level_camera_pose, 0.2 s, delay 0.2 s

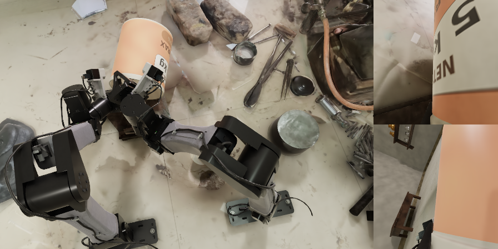R -195 596 360, -47 8 88, 42 90 14, 7. L -214 722 377, 47 44 77, 81 -55 -17, 6. Camera 787, 0 94 33, 100 0 0
R451649340453508588542590514007 L447681344547544577581445483006

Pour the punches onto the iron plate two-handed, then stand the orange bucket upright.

R450642335452488587538586533000 L446673347548527583580448470000
